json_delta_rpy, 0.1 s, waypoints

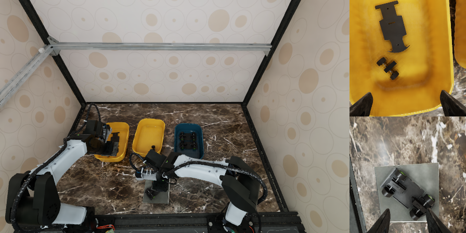R 153 22 65, -1 31 -95, 99 -10 -4, 50. L 322 277 90, 37 -7 -93, -10 -99 3, 91. Camera -116 -44 866, 65 -2 -76, -2 -100 2

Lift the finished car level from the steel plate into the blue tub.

{"right": {"position": {"x": -3.4, "y": 1.0, "z": 8.7}, "rotation": {"roll": -2.9, "pitch": -2.6, "yaw": 28.2}, "grip": 0.63}, "left": {"position": {"x": 13.6, "y": 8.2, "z": 8.4}, "rotation": {"roll": 1.2, "pitch": -3.4, "yaw": 2.6}, "grip": 0.99}}
